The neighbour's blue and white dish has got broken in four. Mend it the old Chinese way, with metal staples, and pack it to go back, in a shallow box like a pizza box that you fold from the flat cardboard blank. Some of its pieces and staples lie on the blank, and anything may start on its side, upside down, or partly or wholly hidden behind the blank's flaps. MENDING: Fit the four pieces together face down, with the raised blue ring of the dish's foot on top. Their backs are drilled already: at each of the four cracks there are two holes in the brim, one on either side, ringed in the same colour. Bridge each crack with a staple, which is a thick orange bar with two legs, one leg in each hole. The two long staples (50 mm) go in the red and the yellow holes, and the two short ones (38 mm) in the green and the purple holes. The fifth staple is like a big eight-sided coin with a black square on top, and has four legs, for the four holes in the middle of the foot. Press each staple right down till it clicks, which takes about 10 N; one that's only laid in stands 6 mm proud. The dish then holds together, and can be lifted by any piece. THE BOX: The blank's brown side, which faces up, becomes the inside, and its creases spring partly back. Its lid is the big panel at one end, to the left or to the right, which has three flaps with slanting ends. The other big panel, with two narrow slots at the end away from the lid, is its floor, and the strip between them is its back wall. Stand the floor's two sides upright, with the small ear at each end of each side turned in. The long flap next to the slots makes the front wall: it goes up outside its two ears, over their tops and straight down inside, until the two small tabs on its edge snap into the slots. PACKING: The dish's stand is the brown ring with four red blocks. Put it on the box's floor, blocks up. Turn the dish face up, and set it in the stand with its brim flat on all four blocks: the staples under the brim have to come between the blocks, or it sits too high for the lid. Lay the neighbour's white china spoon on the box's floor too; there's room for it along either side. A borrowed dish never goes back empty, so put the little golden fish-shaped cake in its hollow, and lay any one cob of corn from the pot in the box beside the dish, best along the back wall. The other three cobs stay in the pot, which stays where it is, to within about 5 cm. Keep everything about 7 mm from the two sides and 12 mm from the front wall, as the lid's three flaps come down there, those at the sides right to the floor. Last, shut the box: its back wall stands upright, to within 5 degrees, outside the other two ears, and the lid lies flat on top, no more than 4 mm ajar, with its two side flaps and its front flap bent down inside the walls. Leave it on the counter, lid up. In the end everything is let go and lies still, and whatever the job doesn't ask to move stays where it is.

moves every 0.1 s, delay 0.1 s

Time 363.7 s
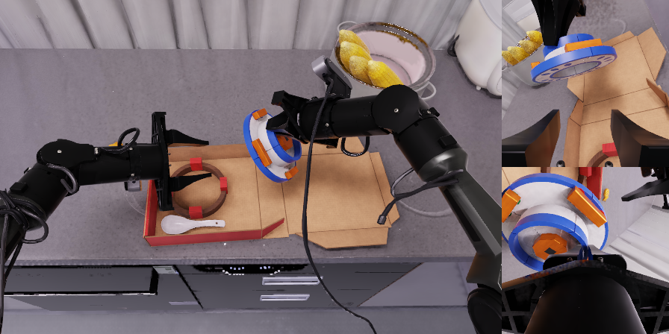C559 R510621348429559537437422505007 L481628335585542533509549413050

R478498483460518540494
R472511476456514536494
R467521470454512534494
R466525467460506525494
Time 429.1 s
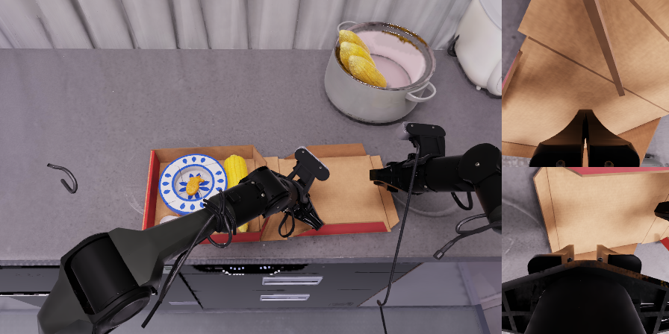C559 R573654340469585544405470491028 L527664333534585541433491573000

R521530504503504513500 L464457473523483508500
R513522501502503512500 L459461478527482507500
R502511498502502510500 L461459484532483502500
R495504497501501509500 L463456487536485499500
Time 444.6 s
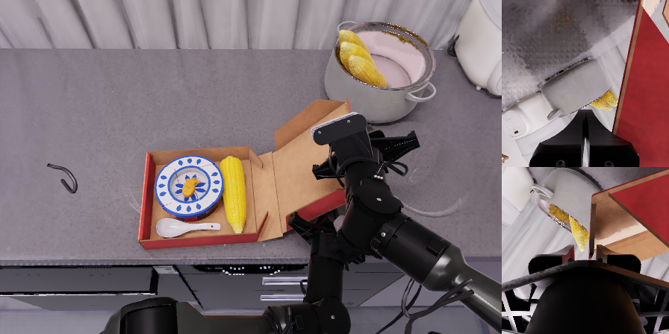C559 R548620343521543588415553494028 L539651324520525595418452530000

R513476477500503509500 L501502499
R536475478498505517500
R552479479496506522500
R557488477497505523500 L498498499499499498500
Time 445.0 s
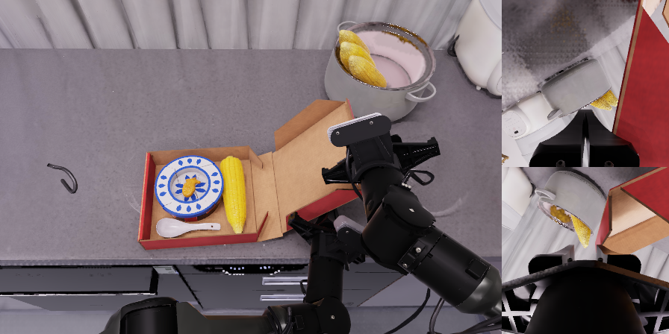C559 R558612335519548586408539499028 L539651324520525595418452530000

R549494475501501523500 L495494499498498495500
R538502473507501521500 L486484499494495488500
R531509473510501519500 L478474499490492482500
R527521473513505517500 L470469499489491478500
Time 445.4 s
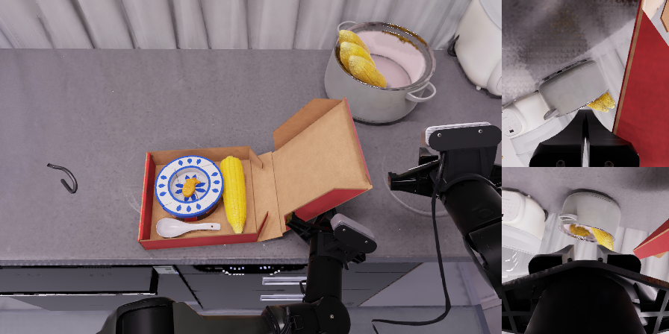C559 R577612324515550585402517507028 L537648323519528594413461529000

R526528474515508515500 L466471500488491477500
R517532481513508513500 L463477500489491478500
R511531489511507510500 L462481500489492479500
R504515499509504507500 L461487499490494483500
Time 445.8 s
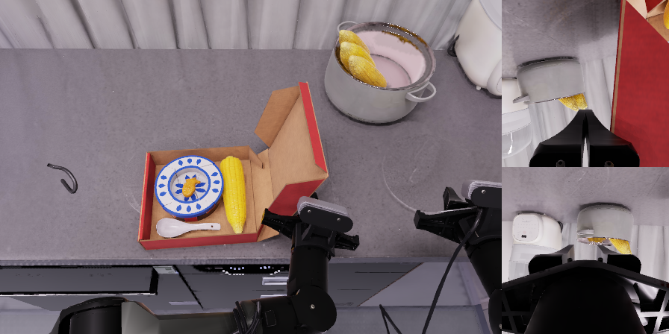C559 R585624313518546587402507517028 L525637323515534593403487520000

R500502506508502506500 L462492499490495487500
R498492510508500505500 L463499498491496493500
R498490511508500505500 L464504497492497498500
R498490511508500505500 L470507497493499501500
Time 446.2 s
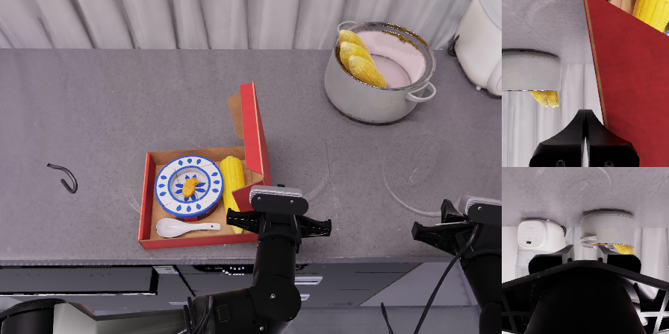C559 R586627312519545587402506519028 L512633323511539591401500512000

R498491511508500505500 L476508498494500502500
R498492509507500504500 L488509499496501502500
R500494507504501503500 L497510499498502503500
R501497505 L503511499498503503500
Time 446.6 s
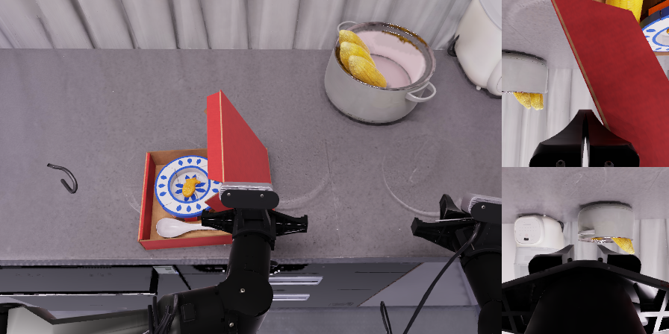C559 R585625314517541590402501519028 L503631322508543590400503508000

R501498503 L505511499499503503500
R500498501 L505511499499503503500
L505511499499503503500
L506509500499503502500
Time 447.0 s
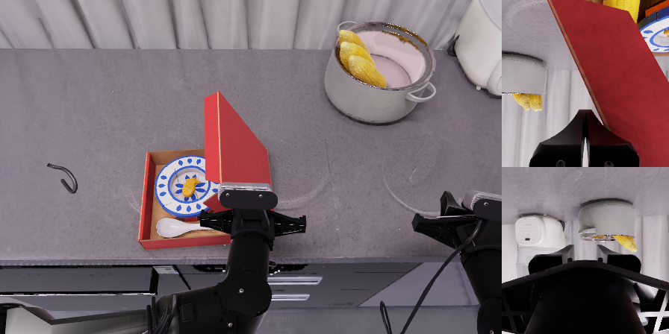C559 R586625315518541590402499520028 L503632322508543590400502508000

L506507500499503501500
L506506500
L504504500
L503502500
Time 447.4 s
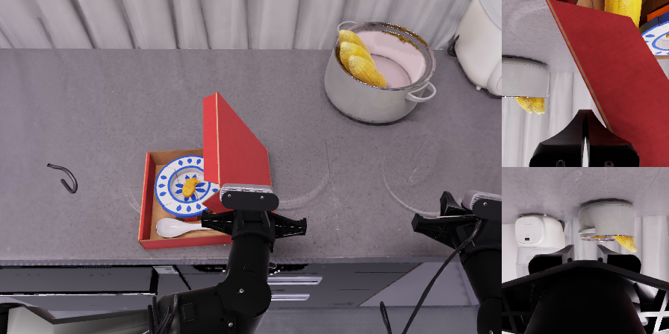C559 R586625315518541590402500520028 L504634322510544589401501510000

hold
hold
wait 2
L493500500499499500500
L486501501499498500500
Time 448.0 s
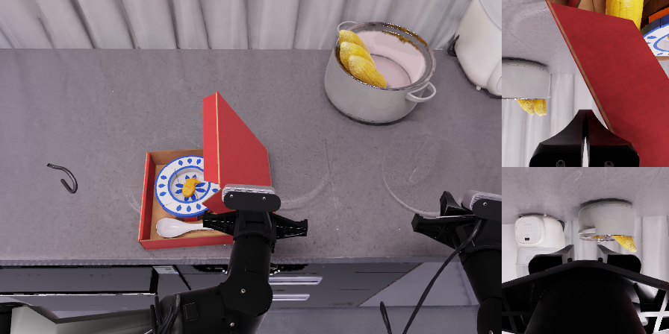C559 R586625315518541590402500520028 L504634322510544589401501511000

L475502501497496500500
L467501501496494499500
L462500501495493499500
L460502500495492499500
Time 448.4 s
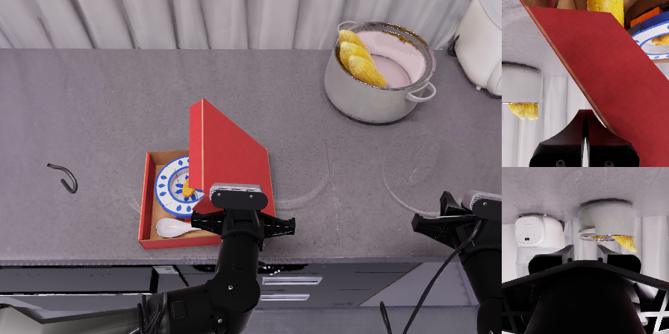C559 R586625315518541590402500520028 L496635323506547588400500507000

L460506500494492499500
L461509500493492499500
L461513500492492500500
L463517499490492500500
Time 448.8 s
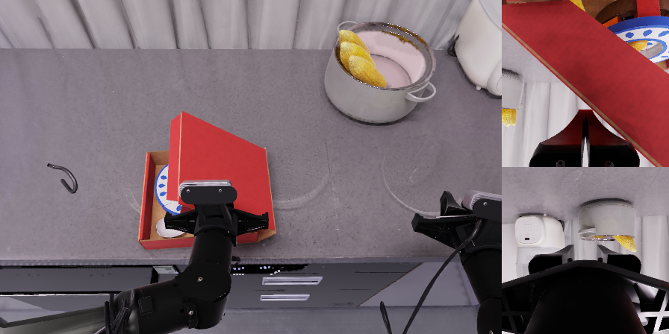C559 R586625315518541590402500520028 L484637323499552585400500499000

L465519499490492499500
L469519499490493499500
L478515498493495499500
L484514498494497499500
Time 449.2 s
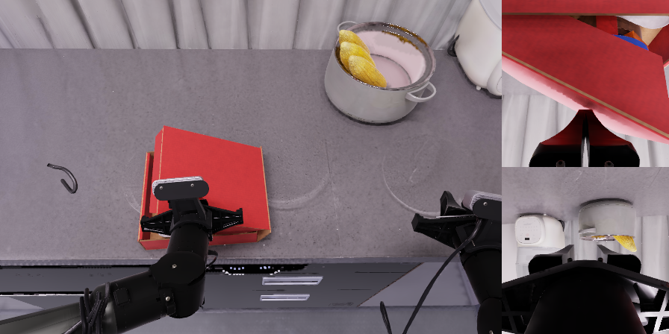C559 R586625315518541590402500520028 L474641323493558581400500492000

L487514498494498499500
L490513498495499499500
L492513498496499498500
L494512498496499498500
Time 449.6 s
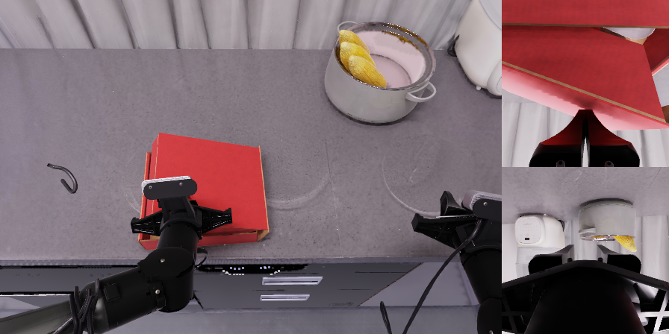C559 R586625315518541590402500520028 L470644324491562578401499490000

L494511498496498498500
L495510497496498498500
L494511497496499498500
L494511497496499498500
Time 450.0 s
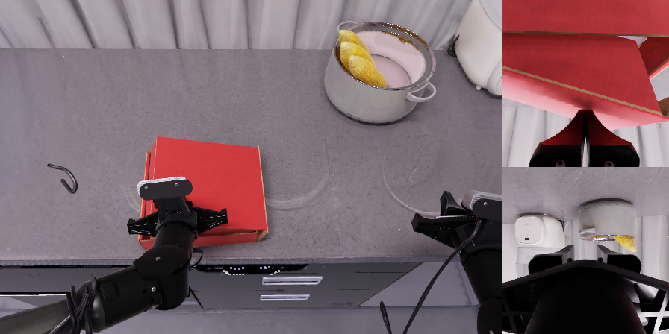C559 R586625315518541590402500520028 L468646324491563577401499488000

L496510497497499498500
L498508497497499499500
L500506497
L500505498
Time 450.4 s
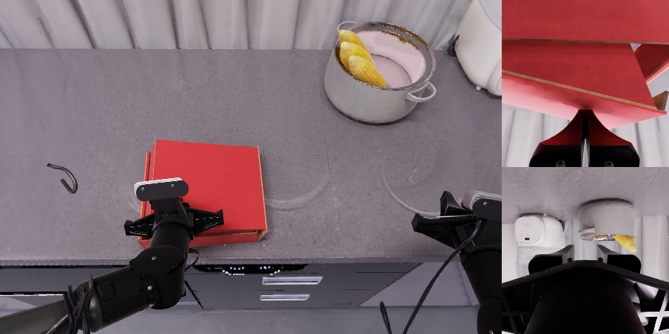C559 R586625315518541590402500520028 L466648324490564576401499488000

L501505497
L501505497
L501504498
L501503498
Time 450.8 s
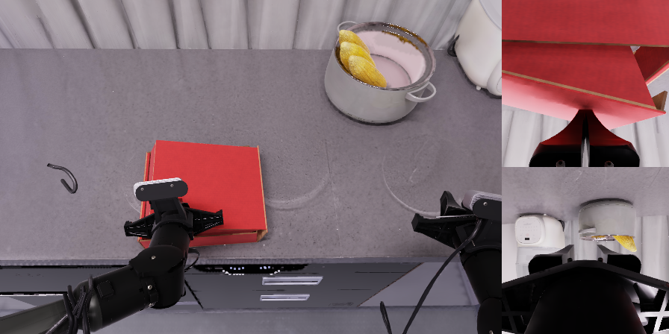C559 R586625315518541590402500520028 L466648323490565575401500487000

L501502499
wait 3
L499503500
L499505500499500500500
L498507501499499500500
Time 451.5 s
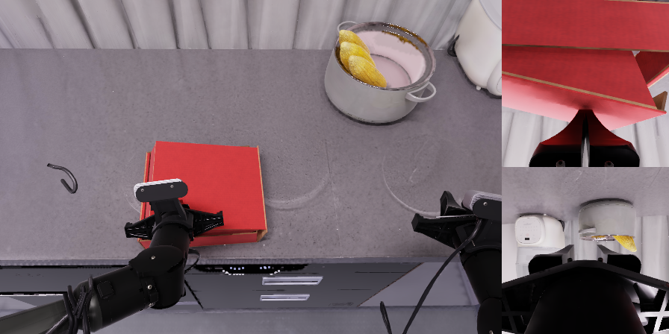C559 R586625315518541590402500520028 L466649323491566575401500487000

L497508502498499499500
L497508501
L497509501498498500500
L497509501498498500500
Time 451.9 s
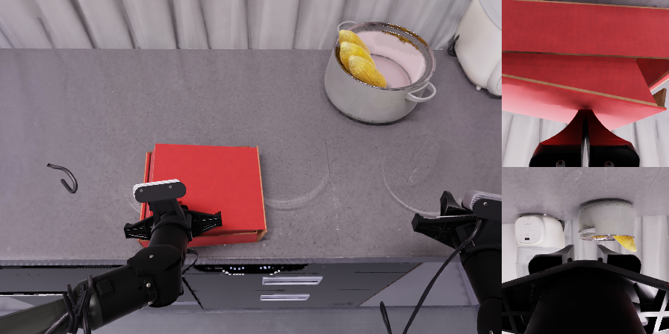C559 R586625315518541590402500520028 L465651323491567574401501487000

L497509501498498500500
L497510501497498500500
L496510501497498500500
L496509501497498500500
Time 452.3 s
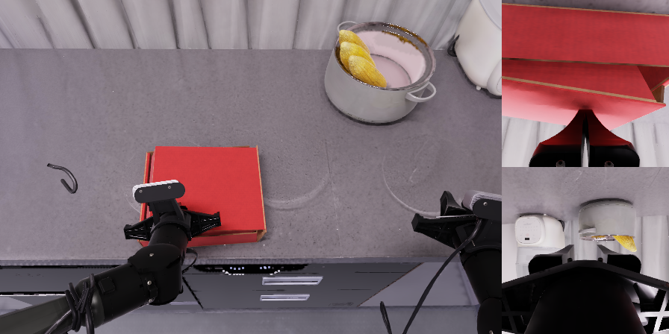C559 R586625315518541590402500520028 L465653323490568572401501486000

L495509501
L495510500
L495509500498499501500
L495508501498499500500
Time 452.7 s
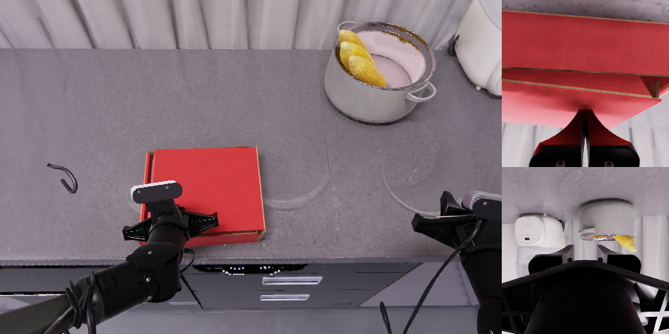C559 R586625315518541590402500520028 L463655323490570571401501485000

L494507501498499500500
L494507501
L495506500498499500500
L495506500
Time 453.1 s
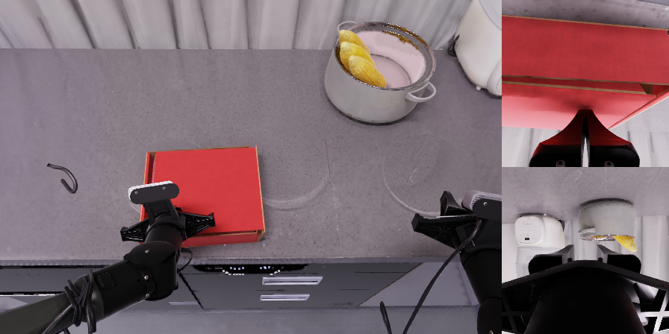C559 R586625315518541590402500520028 L462657323489571570401501484000

L496504500
L498503500
L498503499
L498503499
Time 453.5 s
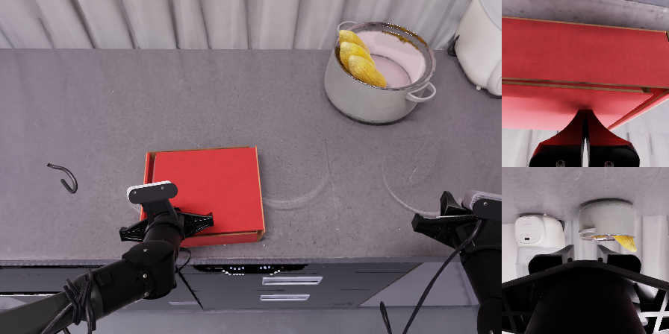C559 R586625315518541590402500520028 L461658324490571569401502484000

L498502499
L498502499
L498502499
L498502499
L498502499
L498502499
L498502499
L498502500
L499502500
R488495512498496506473 L499494500
R476491523496491512473 L498486499
R456505536487487522486 L503476504497502495500
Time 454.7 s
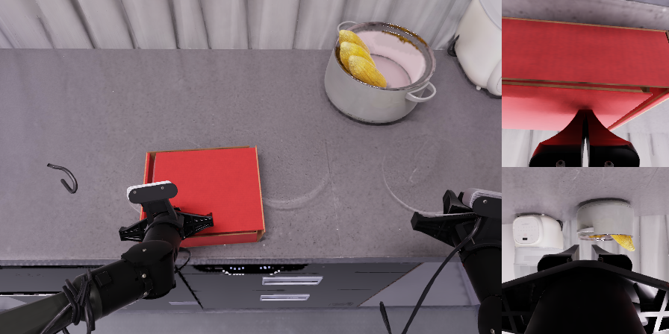C559 R584624316515542590402498518007 L461658323490572569401501484000

R442523542479484529500 L509467510496505489500
R429536540474483532500 L512461525501511480500
R424540534472484532500 L514461535506516474500
R419538526471484530500 L501454547517513475500
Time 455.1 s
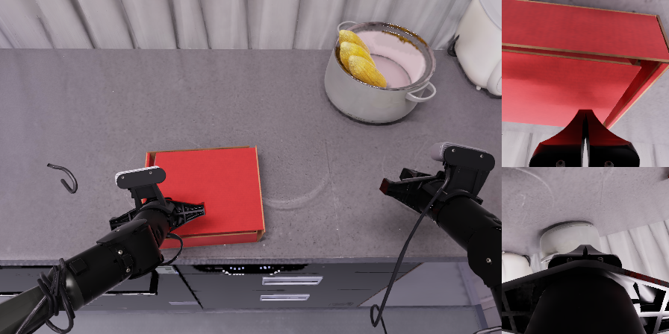C559 R566631330486561578404472505000 L459653327498577564401509486000

R417536520471485529500 L489445554526509478500
R415534512471486528500 L473441553532502483500
R414534505471486528500 L462439549535498487500
R420531497472488525500 L453441541536496490500
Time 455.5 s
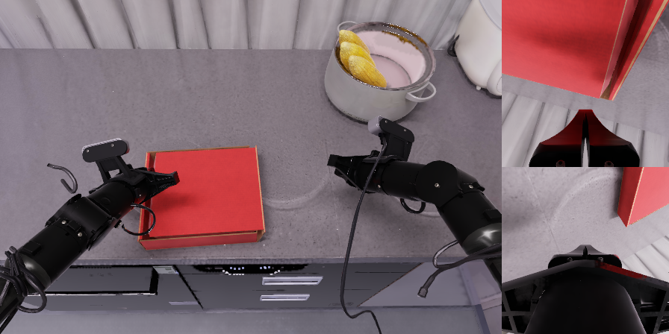C559 R541645339457574552415448505000 L449645341513564575404527493000

R427527490474489523500 L448443534537496492500
R441519484478491518500 L457456521531501493500
R452513480481492516500 L469468510525506492500
R467504478486493512500 L492489497513513489500
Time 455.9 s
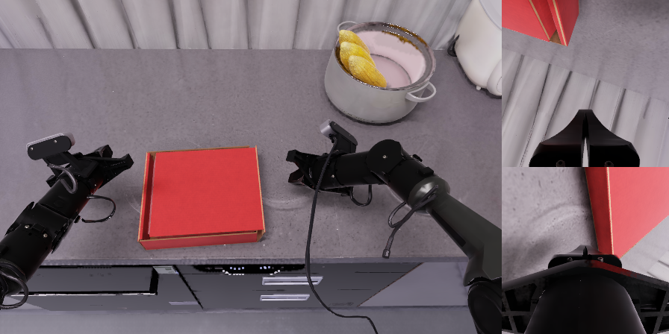C559 R520659341440575527425435516000 L425639349506542591405531493000

R476498478490494510500 L508506488504516486500
R484491480494495508500 L519523479493517482500
R488487481495495507500 L523534474485516481500
R490486482496495507500 L522534473483513481500
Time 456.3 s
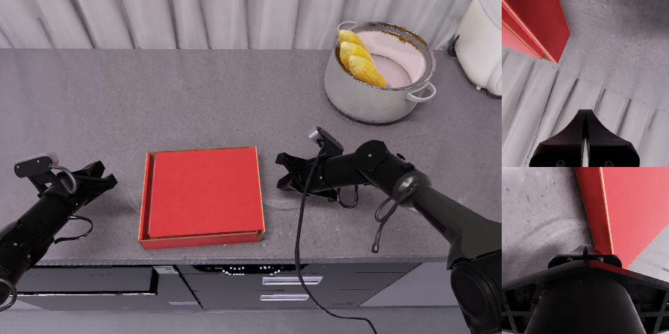C559 R517662340438575524427434519000 L425648342520546587408538502000

R490486482496495507500 L520531475483510482500
R490486482496495507500 L517520482487506484500
R490485481496495507500 L515512488490503486500
R490485481496495507500 L512502496495501488500
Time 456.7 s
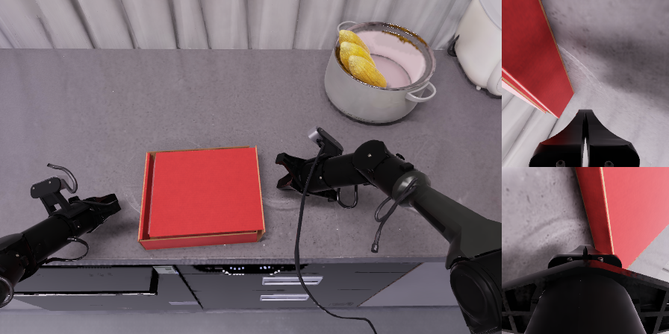C559 R517662340438575523427434519000 L429663332534560572413549500000

R491487483497495506500 L510496501499500490500
R494490486498496504500 L509490506502500491500
R497496490498498502500 L509487508503500492500
R499500493 L509486509503500492500
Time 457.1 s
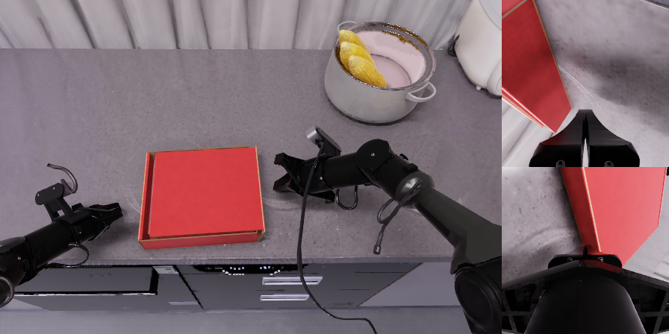C559 R515658337434572520430431518000 L430666329537563568414552498000

R500502496 L508486509503500492500
R500502498 L508485509504499492500
L508485510504499492500
L506486510504499493500
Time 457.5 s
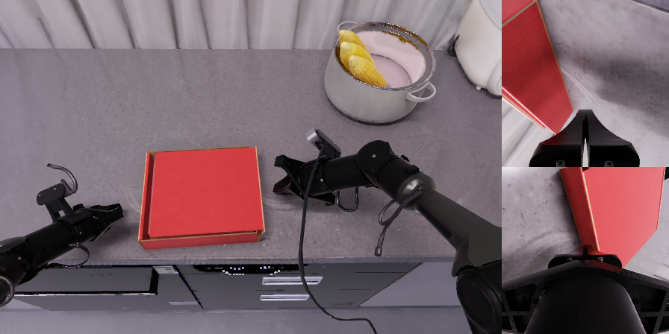C559 R515659336433572518430431518000 L431665329539562568416554499000

L503489508503499495500
L502493505502499498500
L501496502
L500498501
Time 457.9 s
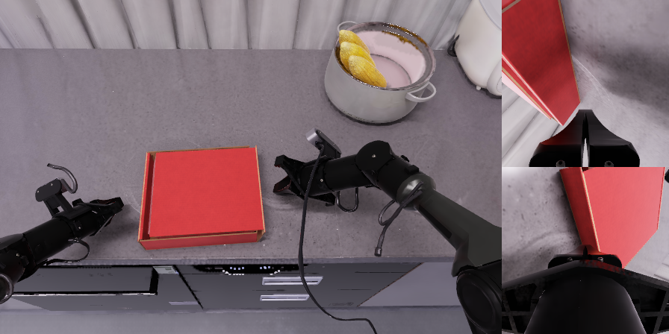C559 R515659336433572518430431519000 L431663331541559570418557499000

hold
hold
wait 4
R497506501 L504502503
R494511501 L509504505
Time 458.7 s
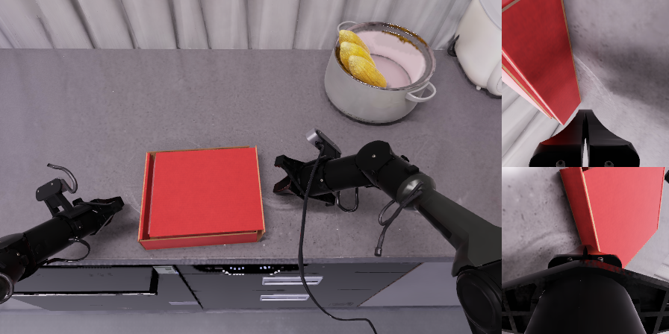C559 R515659336433572518430431519000 L432663331540559570418557499000

R491518503 L515506509
R489524504501499500500 L519509511
R488518504 L519510508
R487509503 L516508505
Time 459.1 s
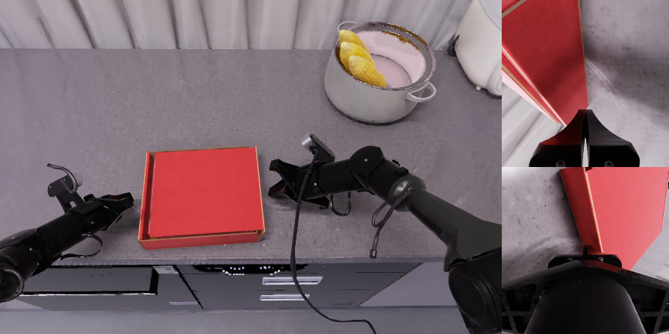C559 R511664336433572518431430519000 L438664335540558571418557499000

R489503502 L512506502
R490501501 L510505500
R490497503 L507505498
R490495504 L504505498
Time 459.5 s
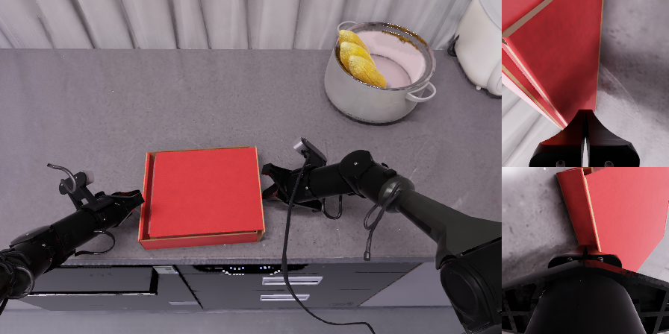C559 R508665335433572518431430519000 L440664336539558571418557499000

R492495505 L502505497
R491494505 L502505497
R489494505 L503505497
R487493504 L503505497
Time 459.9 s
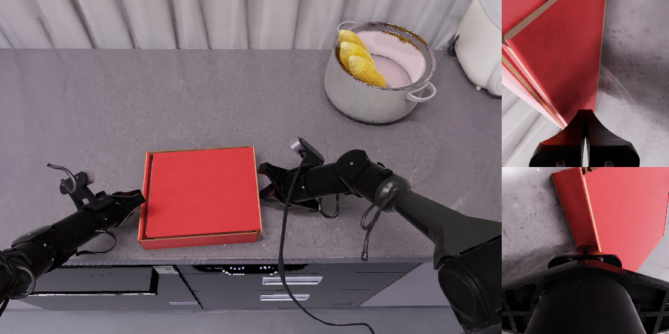C559 R507665335433572518430431520000 L440664336538559571418557498000

R488493504 L503504497
R488495502 L504503497
R487496500 L504502497
R488496500 L504501497
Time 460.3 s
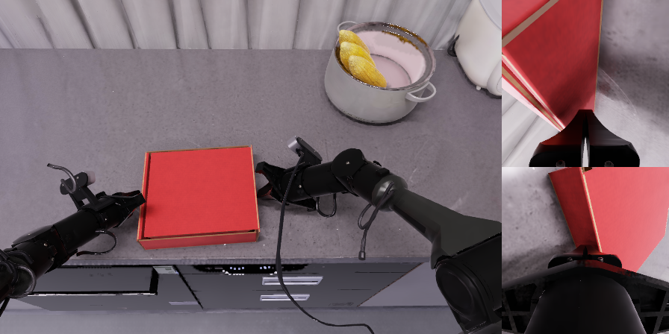C559 R506665336434573518430432520000 L440665336538559571417556498000

R489496500 L504501497
R490496500 L503501498
R491496500 L503500499
R491496500 L503500499
